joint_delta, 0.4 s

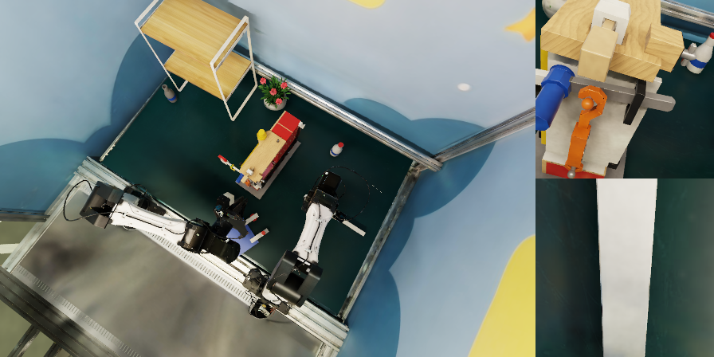R joints 5 108 76 -49 0 96, 377 -277 50, 15 -2 -99, -99 1 -15, 15. L joints -79 105 71 -23 -69 -72, 225 -57 168, 95 -3 -30, 6 -96 28, 14. Camera 183 -180 1007, 18 11 -98, 53 -84 1

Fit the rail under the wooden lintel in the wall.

R542341338684529361485 L500500500500500500499
